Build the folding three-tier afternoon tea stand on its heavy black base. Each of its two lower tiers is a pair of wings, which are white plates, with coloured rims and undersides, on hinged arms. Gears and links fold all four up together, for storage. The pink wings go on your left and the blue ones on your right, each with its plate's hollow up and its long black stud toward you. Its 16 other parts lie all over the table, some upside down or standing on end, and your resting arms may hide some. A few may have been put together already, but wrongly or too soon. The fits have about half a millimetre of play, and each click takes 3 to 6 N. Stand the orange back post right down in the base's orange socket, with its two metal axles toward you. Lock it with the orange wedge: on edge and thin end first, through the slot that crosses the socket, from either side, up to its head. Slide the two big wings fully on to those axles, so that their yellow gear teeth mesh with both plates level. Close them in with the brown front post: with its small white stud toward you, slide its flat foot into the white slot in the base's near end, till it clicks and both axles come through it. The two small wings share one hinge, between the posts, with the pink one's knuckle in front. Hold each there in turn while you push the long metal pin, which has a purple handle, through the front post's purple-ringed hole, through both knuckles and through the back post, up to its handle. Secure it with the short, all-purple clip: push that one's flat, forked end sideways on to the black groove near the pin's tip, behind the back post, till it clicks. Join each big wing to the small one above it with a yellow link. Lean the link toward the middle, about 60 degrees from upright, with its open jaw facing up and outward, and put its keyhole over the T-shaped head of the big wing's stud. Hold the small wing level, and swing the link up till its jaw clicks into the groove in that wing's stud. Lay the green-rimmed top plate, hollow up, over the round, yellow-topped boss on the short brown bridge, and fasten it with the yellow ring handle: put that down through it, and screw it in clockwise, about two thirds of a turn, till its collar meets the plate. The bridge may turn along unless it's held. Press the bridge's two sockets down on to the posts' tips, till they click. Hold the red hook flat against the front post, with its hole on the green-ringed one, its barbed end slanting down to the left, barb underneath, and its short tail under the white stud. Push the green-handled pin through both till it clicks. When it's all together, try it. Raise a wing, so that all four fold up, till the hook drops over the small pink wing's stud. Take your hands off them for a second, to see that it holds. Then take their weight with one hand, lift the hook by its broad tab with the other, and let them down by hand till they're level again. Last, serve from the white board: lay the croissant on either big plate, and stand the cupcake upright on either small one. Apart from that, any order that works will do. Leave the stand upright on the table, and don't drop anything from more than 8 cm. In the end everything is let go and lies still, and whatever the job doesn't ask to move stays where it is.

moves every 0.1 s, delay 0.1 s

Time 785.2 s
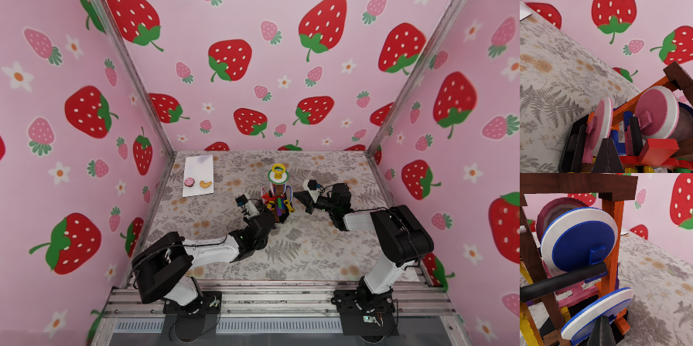C551 R536690371413517545546498589000 L503683358508526596579440510000

R491500500 L508486503502504502500
R494501500 L508482502502504506500
R494502499 L508479501502505508500
R494503499 L507477500502505511500
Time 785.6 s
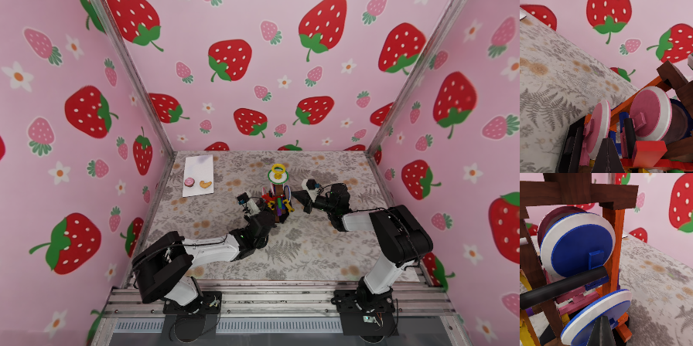C551 R535689371413516546547498588000 L504681359509525596581442507000

R494503499 L507476499502505512500
R495503499 L508476499502505513500
R497503500 L508477499502505513500
R499503500 L507478499502505514500
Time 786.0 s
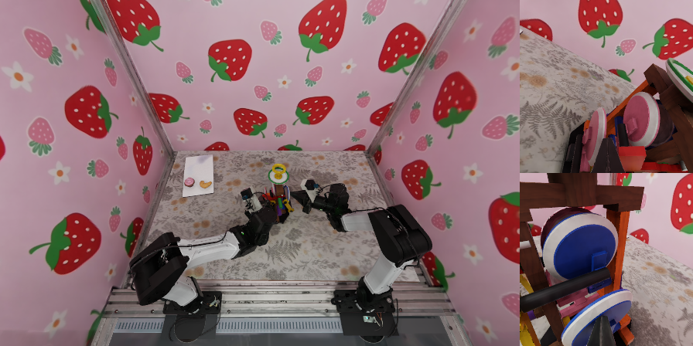C551 R534689371412516546546498589000 L505677360509525596588452504000

R500503500 L508478498502505515500
R500502500 L507481498502504510500
L505485497502503506500
R504501500 L503488497502502503500
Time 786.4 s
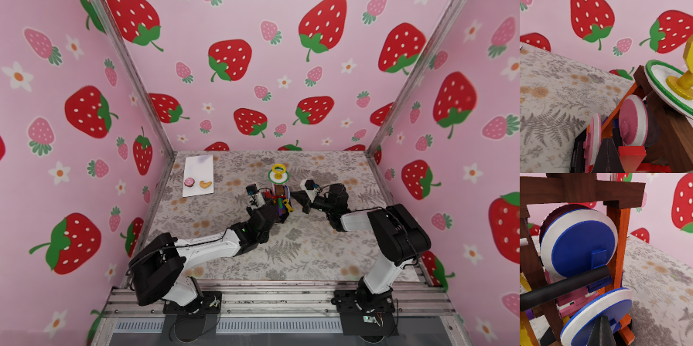C551 R533689371412516546546498589000 L506674360509525596593464501000

R507502501 L503489497
R512504501499500498500 L503489497
R516506500499499497500 L503489497
R518508500498499496500 L503489498
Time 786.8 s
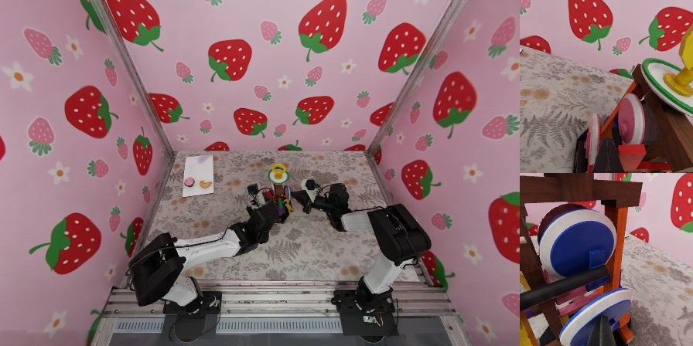C551 R535690371413516546546499589000 L507673360510525596594466499000

R515508498498499496500 L502491499
R511506497499498497500 L501495500
R507502496500497498500 L500499500
R507502495500497498500
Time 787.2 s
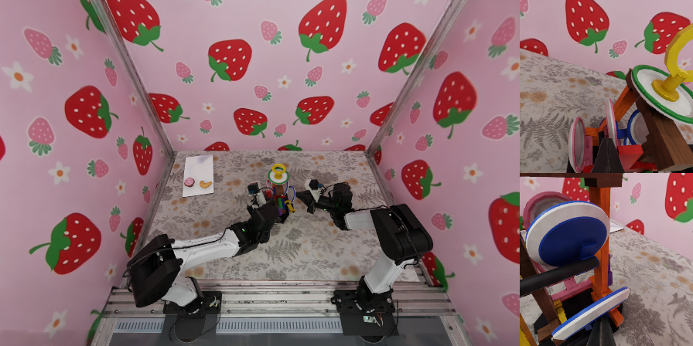C551 R539693372414520547548499588000 L507671360511524596594465498000

R507502495500497498500
R508503496500497498500
R508503496500497498500
R505501496
